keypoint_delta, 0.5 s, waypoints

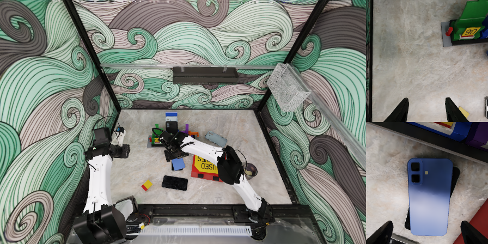R -34 824 411, -5 98 21, 95 -2 32, 85. L -304 702 385, 3 85 52, 100 0 -6, 49. Camera 894, 1 77 64, 100 -1 0

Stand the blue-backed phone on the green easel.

R498524508496501503506500503 L500500500496500500505500500
